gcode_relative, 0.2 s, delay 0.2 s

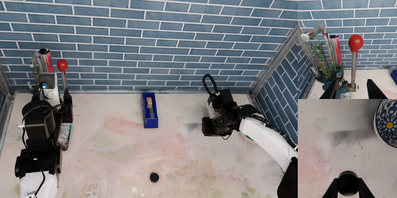R 471 -219 101, 35 -3 -93, -5 -100 1, 33. L 475 317 330, 99 -3 -16, -4 -100 -1, 49. Camera 3 194 888, 61 -19 -77, -12 -98 14

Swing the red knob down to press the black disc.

T1 G91 G1 X17.2 Y-36.5 Z-3.7 A0.0 B0.0 C-4.1 S19.5
T2 G91 G1 X34.7 Y-2.3 Z0.3 A0.1 B0.7 C0.0 S54.2
